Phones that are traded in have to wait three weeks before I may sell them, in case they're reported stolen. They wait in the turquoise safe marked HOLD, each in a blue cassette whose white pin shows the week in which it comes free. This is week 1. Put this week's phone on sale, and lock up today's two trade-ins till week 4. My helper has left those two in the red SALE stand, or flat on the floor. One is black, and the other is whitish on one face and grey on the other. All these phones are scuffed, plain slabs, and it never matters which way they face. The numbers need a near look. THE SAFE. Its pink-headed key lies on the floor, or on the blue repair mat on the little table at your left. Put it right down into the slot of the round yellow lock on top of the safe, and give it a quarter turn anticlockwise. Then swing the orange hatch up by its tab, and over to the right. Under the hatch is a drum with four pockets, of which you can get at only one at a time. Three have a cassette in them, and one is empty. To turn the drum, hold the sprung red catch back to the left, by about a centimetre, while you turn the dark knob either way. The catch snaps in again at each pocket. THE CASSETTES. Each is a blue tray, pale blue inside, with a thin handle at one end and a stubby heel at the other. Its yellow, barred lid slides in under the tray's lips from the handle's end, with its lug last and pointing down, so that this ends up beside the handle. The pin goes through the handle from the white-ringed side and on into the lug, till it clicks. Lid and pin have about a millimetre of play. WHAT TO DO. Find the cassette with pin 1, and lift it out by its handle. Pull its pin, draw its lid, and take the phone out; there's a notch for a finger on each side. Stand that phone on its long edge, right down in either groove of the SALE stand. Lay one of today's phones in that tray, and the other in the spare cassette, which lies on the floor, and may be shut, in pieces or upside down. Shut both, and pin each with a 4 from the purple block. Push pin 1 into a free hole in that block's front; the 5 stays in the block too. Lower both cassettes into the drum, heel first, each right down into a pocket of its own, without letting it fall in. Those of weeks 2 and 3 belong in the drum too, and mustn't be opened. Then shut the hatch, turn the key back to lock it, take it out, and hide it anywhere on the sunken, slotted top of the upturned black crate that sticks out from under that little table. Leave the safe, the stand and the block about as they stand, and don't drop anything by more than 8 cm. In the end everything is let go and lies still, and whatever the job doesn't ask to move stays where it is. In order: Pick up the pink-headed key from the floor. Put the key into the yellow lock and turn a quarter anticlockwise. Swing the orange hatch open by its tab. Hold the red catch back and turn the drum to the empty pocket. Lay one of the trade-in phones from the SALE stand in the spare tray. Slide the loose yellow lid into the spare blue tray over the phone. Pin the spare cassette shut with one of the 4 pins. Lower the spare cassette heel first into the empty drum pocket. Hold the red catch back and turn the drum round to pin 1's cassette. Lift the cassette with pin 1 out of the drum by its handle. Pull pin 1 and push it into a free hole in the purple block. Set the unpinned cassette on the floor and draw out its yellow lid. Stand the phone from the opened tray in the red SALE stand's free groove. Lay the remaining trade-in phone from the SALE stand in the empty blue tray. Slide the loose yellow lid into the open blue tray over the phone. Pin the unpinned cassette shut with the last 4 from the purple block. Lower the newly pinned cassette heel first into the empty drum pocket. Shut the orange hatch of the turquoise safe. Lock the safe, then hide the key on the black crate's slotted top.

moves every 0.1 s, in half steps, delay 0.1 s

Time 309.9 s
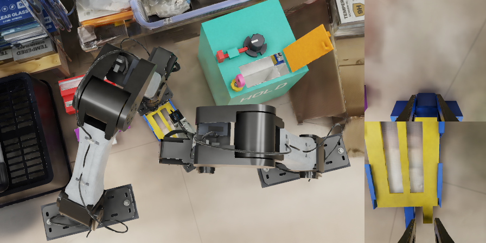C580 R507781280490598517585499553026 L480787314497600506584499554028

R509464504496500494500
R507476503
R499488502
R499496502
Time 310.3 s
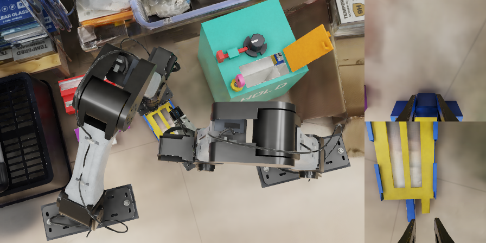C580 R508776280492598516585499553026 L480787314497600506584499554028

R504498502
R504498502
R503496503
R501496503
R499496502
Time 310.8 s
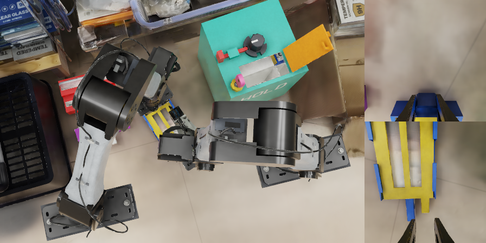C580 R508776280492598515585498553026 L480787314497600506584499554028

hold
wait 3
R500516500502500501500
R499530497504500502500
R503542497
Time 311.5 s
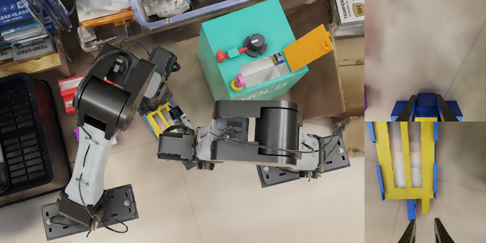C580 R507776281490598515585500553026 L480787314497600506584499554028

R517550496505500493500
R518538499505500493500
R513532499506500496500
R511530500505502498500
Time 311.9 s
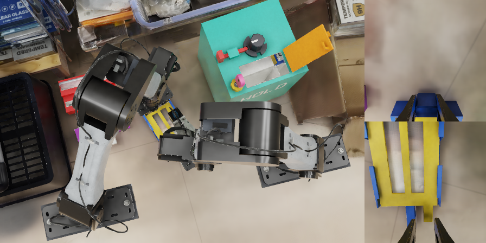C580 R507781280490598515584500554026 L480787314497600506584499554028

R513526499506502496500
R517526501504502495500
R513526501505502498500
R515526500504502495500
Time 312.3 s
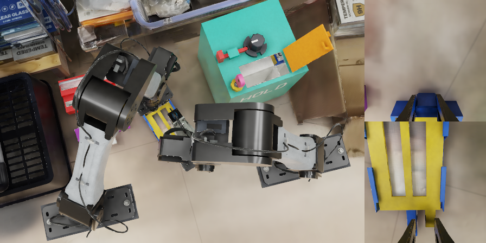C580 R506783280488598516584502554026 L480787314497600506584499554028

R519528501505502493500
R517530501504502495500
R514526502
R514524502504502495500
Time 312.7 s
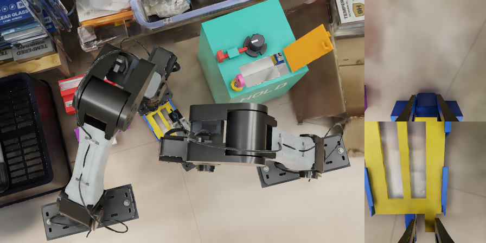C580 R506785280488598516584501554026 L480787314497600506584499554028

R517524501504502495500
R517524501504502495500
R517522501504502495500
R517524501504502495500
R517524501504502495500
R517524501504502495500
R517524501504502495500
R516512502504502495500
R516500502502502494500
R516488502502502494500
R513476501
R506468502501500498500
R504466502
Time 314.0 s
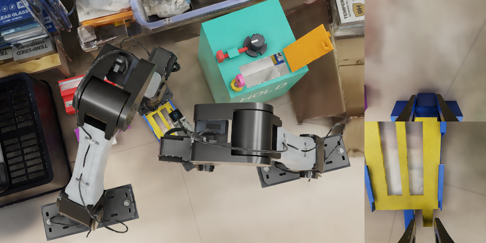C580 R507782280490598516584500554026 L480787314497600506584499554028

R507468503
R507468503499500497500
R508480501
R504494500
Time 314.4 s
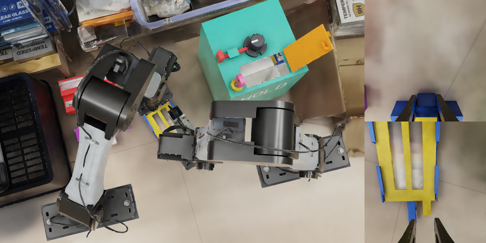C580 R507776281491598516585499553026 L480787314497600506584499554028

R505502498
R507504499
R507504499
R507504499
R507504499
R507504499
R507504499
R507504499
R507502499
R506502500
R506502500
R504502500
R504502500
R504502500
R504502500
R504502500
R504502500
R504502500
R504502500
R504502500
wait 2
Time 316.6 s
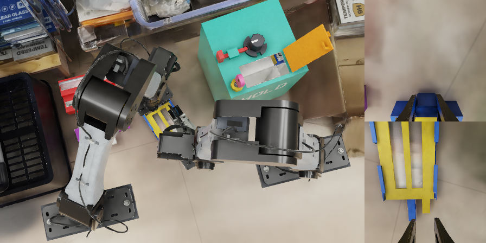C580 R508776281491598515584499554026 L480787314497600506584499554028

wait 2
R501518498502500501500
R502534496504500500500
R502530496
R498524499
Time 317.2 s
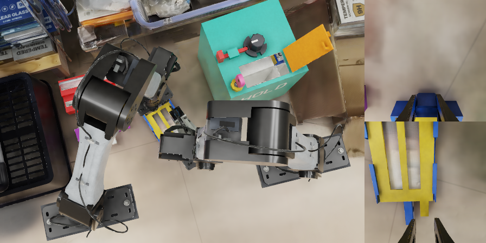C580 R509779280493599515584498554026 L480787314497600506584499554028

R489520500507502505500
R491516501507502505500
R493512501507502505500
R490510504507504505500
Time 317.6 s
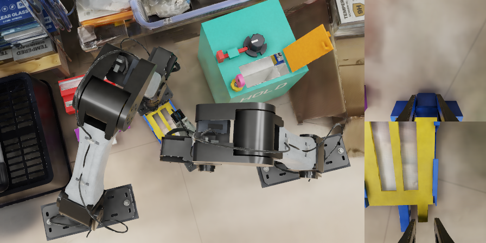C580 R509783280493599515584498554026 L480787314497600506584499554028

R492514503505502504500
R492514503505502504500
R490512502505502504500
R492512503505502504500
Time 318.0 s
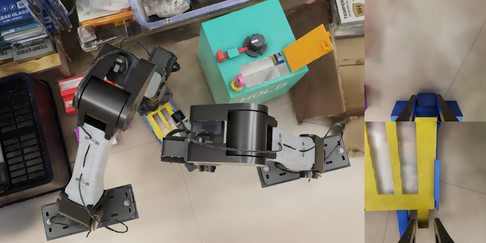C580 R509785280492598515584498554026 L480787314497600506584499554028

R490512504505502504500
R490512504505502504500
R490508504505502504500
R485502505506502507500
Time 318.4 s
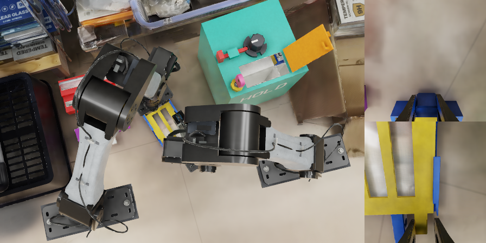C580 R510788280493599515584498554026 L480787314497600506584499554028

R485500505506502507500
R488498504505502504500
R492500503506502502500
R490498502505502504500
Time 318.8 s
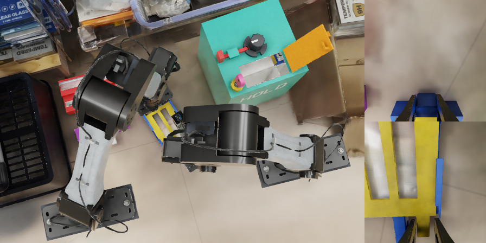C580 R509788280491598516584499554026 L480787314497600506584499554028

R490498502
R492498503
R495500502
R496500500
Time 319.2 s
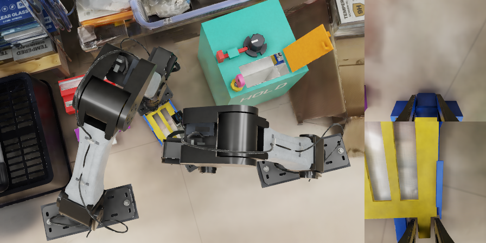C580 R509788280490598517585499553026 L480787314497600506584499554028

hold
hold
R498500499500500500475
R498500499500500500475
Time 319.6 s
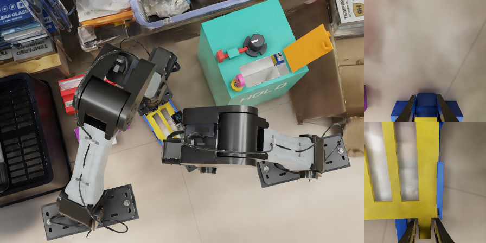C580 R509788280490598518585499553020 L480787314497600506584499554028

R497500501500500500488
R497500501500500500488
R497500501500500500488
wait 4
R504500491500500500506
R510500482
R520500467
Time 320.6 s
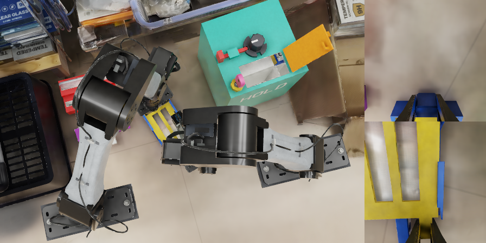C580 R508788280490598518585499553014 L480787314497600506584499554028

R531500452
R545500434
R557502420493496497500
R564502414489496495500 L497500503
